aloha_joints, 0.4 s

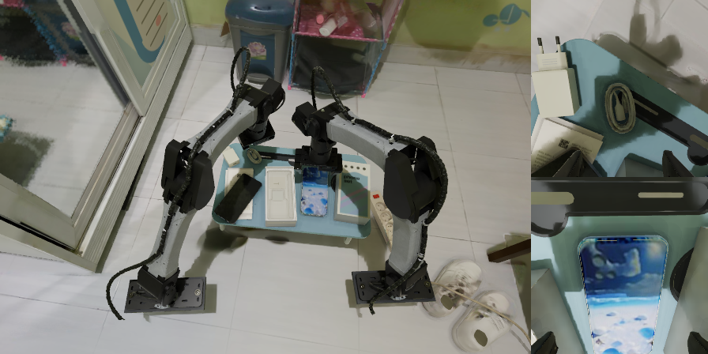R joints 30 116 93 -69 3 39, 328 -127 285, 0 -5 -100, -15 -99 5, 93. L joints -34 134 127 -74 -11 -56, 426 62 311, 24 8 -97, 39 -92 2, 57. Camera -115 42 1061, 48 -1 -87, -3 -100 0
[-0.597, 2.345, 2.220, -1.286, -0.197, -0.978, 0.61, 0.531, 2.017, 1.615, -1.198, 0.045, 0.683, 0.99]

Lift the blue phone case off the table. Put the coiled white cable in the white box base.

[-0.604, 2.354, 2.121, -1.209, -0.210, -1.008, 0.60, 0.531, 2.017, 1.615, -1.196, 0.045, 0.683, 1.00]
